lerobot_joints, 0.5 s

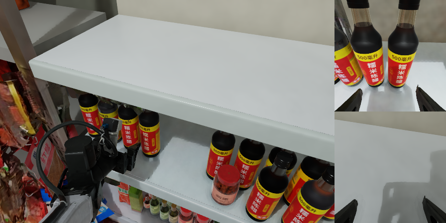R joints -19 67 103 -70 -15 -11, 274 -275 419, 85 -1 -52, 0 -100 1, 92. L joints 17 50 10 23 30 8, 298 234 139, 94 -23 -25, -23 -97 1, 75. Camera -132 39 638, 76 12 -64, 16 -99 0
{"right_j1.pos": -18.8, "right_j2.pos": 66.7, "right_j3.pos": 102.7, "right_j4.pos": -69.5, "right_j5.pos": -15.3, "right_j6.pos": -10.8, "right_grip.pos": 100, "left_j1.pos": 17.1, "left_j2.pos": 50.1, "left_j3.pos": 9.6, "left_j4.pos": 22.9, "left_j5.pos": 29.9, "left_j6.pos": 8.3, "left_grip.pos": 82}

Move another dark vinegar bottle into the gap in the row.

{"right_j1.pos": -18.8, "right_j2.pos": 66.7, "right_j3.pos": 102.7, "right_j4.pos": -69.5, "right_j5.pos": -15.3, "right_j6.pos": -10.8, "right_grip.pos": 100, "left_j1.pos": 28.8, "left_j2.pos": 64.5, "left_j3.pos": 15.3, "left_j4.pos": 31.1, "left_j5.pos": 42.1, "left_j6.pos": 11.2, "left_grip.pos": 81}
